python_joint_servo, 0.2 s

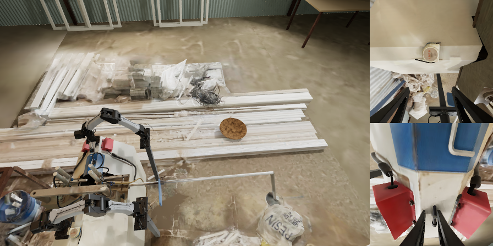R joints 6 125 92 -54 1 -89, 417 -267 12, 4 -1 -100, 100 7 4, 23. L joints 11 122 112 -82 -1 12, 396 391 128, -2 3 -100, -2 -100 -3, 81. Camera -273 641 1414, -5 -61 -79, -100 9 0
right.servo_j([0.102, 2.186, 1.597, -0.945, 0.014, -1.546])
right.gripper.move(0.023)
left.servo_j([0.191, 2.121, 1.961, -1.432, -0.026, 0.208])
left.gripper.move(0.081)

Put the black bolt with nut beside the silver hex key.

right.servo_j([0.103, 2.196, 1.591, -0.915, 0.014, -1.545])
right.gripper.move(0.013)
left.gripper.move(0.082)
